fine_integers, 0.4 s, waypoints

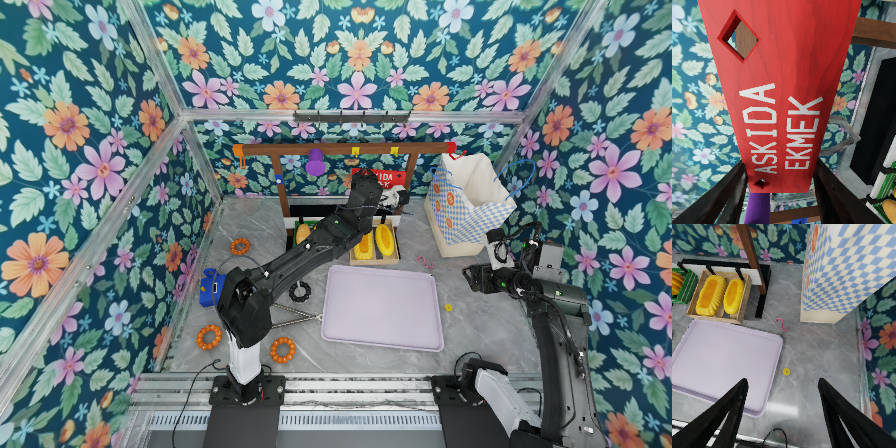R 237 -311 260, 67 13 -74, 16 -99 -2, 75. L 455 -15 377, 98 -14 -13, -14 -5 -99, 60. Camera -127 72 901, 63 -1 -78, 0 -100 1
23705,-31078,26009,-28468,-2209,-11073,7468,45485,-1480,37663,-12827,13847,-12909,5998

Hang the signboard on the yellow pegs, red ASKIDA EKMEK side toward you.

23232,-32681,25989,-29552,-761,-9924,7516,46858,-1256,39428,-12422,12268,-12203,5538
